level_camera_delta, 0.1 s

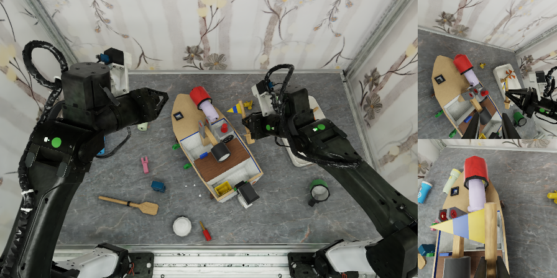R 112 636 377, -54 66 52, 83 34 43, 11. L -114 471 339, 53 50 68, 80 -57 -20, 26. Camera 858, 0 89 45, 100 0 0

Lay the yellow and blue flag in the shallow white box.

R537510500491518498489 L500500500500500500501
